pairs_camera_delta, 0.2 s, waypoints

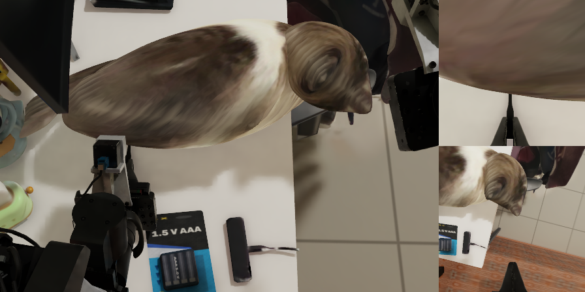R 188 -37 517, -9 1 100, 97 -21 9, 0. L -135 31 762, 1 -66 75, 100 2 0, 8. Camera 727, 0 -38 -92

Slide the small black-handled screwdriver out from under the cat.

R: position x=+0 y=+0 z=+0 | L: position x=+0 y=+3 z=-5 rotation rx=+0.1 ry=+0.2 rz=-0.2 grip=-8
